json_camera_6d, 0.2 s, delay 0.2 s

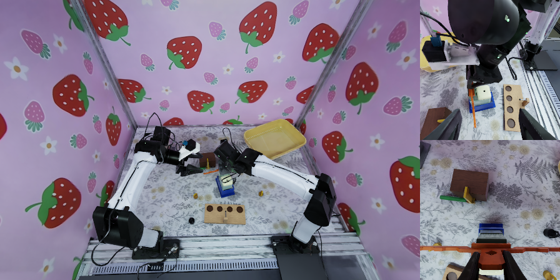R 76 119 834, -15 13 98, 96 -20 17, 26. L -43 95 713, 91 25 33, 3 76 -65, 65. Camera 911, 0 -64 -77
{"right": {"position": [0.076, 0.119, 0.834], "rotation": [-0.217, -0.972, 0.092, 0.965, -0.200, 0.172], "gripper": 0.026}, "left": {"position": [-0.043, 0.095, 0.713], "rotation": [0.415, -0.596, -0.687, 0.025, 0.762, -0.647], "gripper": 0.065}}

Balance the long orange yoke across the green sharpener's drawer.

{"right": {"position": [0.076, 0.122, 0.836], "rotation": [-0.219, -0.971, 0.092, 0.965, -0.201, 0.170], "gripper": 0.016}, "left": {"position": [-0.043, 0.095, 0.713], "rotation": [0.415, -0.596, -0.687, 0.025, 0.762, -0.647], "gripper": 0.065}}
